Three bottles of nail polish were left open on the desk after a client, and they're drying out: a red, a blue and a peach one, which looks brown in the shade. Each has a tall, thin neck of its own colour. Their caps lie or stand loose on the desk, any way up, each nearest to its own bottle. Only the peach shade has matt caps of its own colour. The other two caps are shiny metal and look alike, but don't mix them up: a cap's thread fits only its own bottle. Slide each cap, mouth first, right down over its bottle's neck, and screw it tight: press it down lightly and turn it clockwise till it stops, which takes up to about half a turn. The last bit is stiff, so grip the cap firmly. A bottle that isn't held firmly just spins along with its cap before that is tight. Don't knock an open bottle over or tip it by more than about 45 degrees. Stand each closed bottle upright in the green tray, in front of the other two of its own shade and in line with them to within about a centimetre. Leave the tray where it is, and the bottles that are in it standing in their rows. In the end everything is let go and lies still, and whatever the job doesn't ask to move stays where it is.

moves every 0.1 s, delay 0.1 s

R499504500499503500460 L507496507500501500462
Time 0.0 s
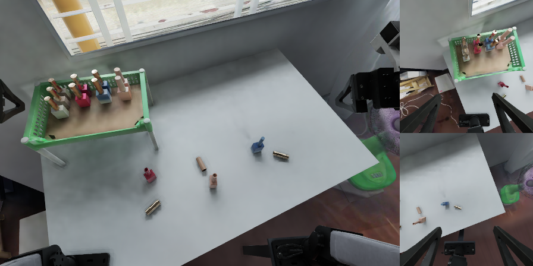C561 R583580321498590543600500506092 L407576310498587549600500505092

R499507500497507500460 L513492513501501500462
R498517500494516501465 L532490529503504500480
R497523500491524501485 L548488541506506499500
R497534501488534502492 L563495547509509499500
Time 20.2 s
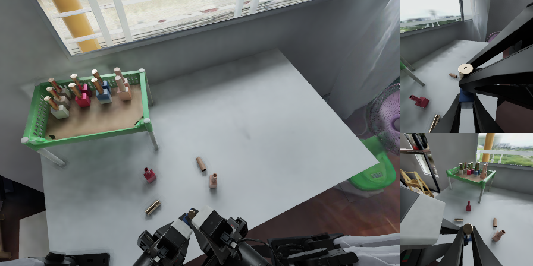C561 R496603267428533561565500576014 L497616266559532574577506437021

R499499501503502500490 L501496502502496499490
R499498503503502501490 L501496504503495499490
R499498504503502501490 L500496504503495499490
R499497504503503501490 L500495504503495499490
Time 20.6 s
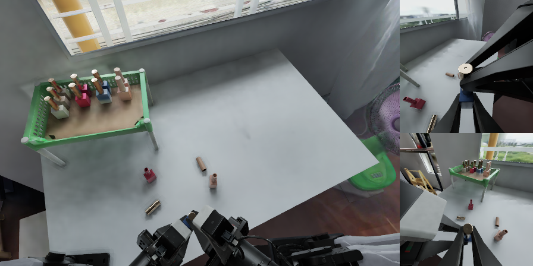C561 R496604266427534559563501577014 L497616265561533572575505434020

R499497503503503501490 L500495504503494499490
R499497503503504501490 L500495504503493499490
R499496503503505501490 L500494504503493499490
R499496503503505501490 L500494503502493499490
R500496502502505501490 L500494502501494499490
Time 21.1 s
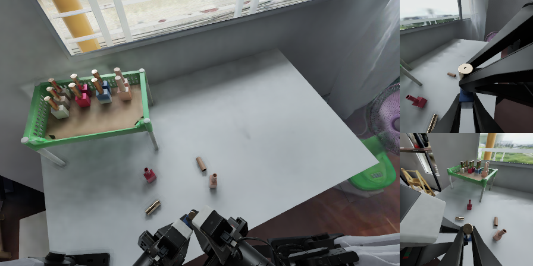C561 R496604267429533562566500575014 L497617266558532575578506438020

R500496501501505501490 L500494501501495498490
R500500500500500500490 L500500500500500500490
R500500500 L500500500
hold
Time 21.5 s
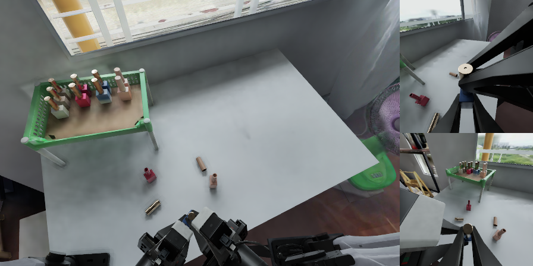C561 R496604266430533564567500574014 L497617266555532577579508440020

hold
L500500500500500500534
L501500500500500500534
L501499500500500499526
L501499500
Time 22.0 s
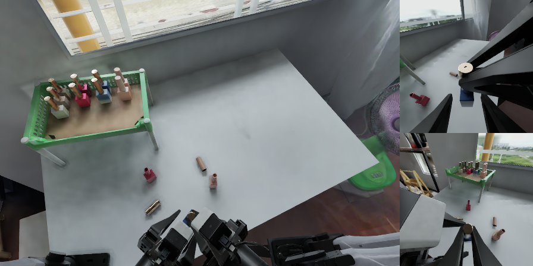C561 R496604266430533564567498574014 L497617266555532577579508440053

hold
L501498500
hold
hold
L497497496
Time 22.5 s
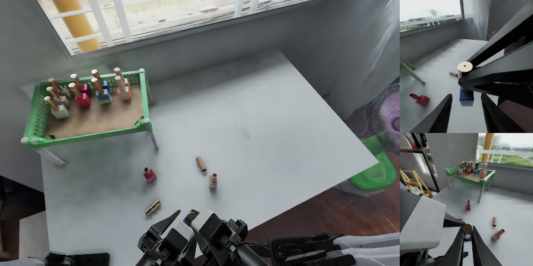C561 R496604267430532564567498574014 L497617266555532577579508440053

L494496493
R499501499 L487494486
L480491483
R495496503499501501490 L475486481500496499500
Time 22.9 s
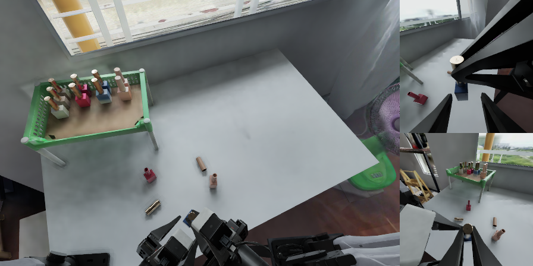C561 R496604266430532563567499575014 L496618262558533575577509436053

R490490506499502500490 L473483483500494498500
R472477520499506500490 L473483488501493498500
R454464531499509500490 L472486493502493499500
R439460544499511500490 L475489499503493499500
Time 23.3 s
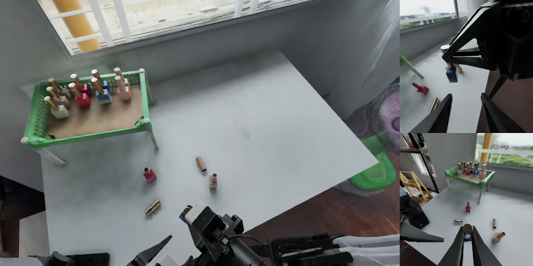C561 R492601270433533566570499572014 L492615252560534573576506435053

R435464549499511499490 L480490502504494500500
R435475555499511497490 L485491506504494500500
R436483559499511496490 L489490507504495499500
R440491564499511495490 L493490507504496499500
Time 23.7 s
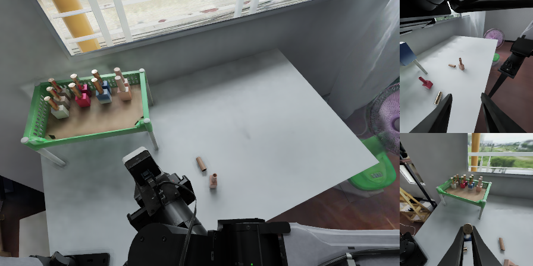C561 R467587289445534576581503558014 L488614251557536574578506438053

R442496567499511495490 L495490505505497499500
R447502570499511495490 L496489505505498499500
R450508572498511495490 L497489504505498499500
R457516571498511495490 L497490504504498499500
